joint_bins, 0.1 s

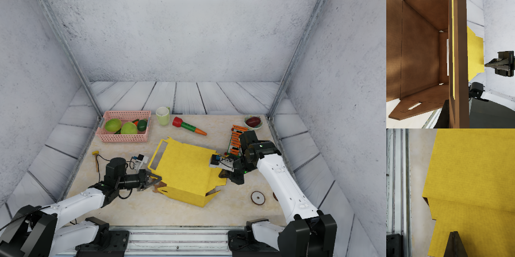R joints 10 69 62 -72 -34 -71, 198 -175 196, 7 57 -82, 99 -11 1, 0. L joints -20 65 17 17 50 -54, 212 89 140, 25 -91 -32, -11 -36 93, 2. Camera -145 -56 875, 66 0 -75, 0 -100 1

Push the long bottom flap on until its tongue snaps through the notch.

128 128 128 128 128 128 0 128 127 128 127 128 128 0
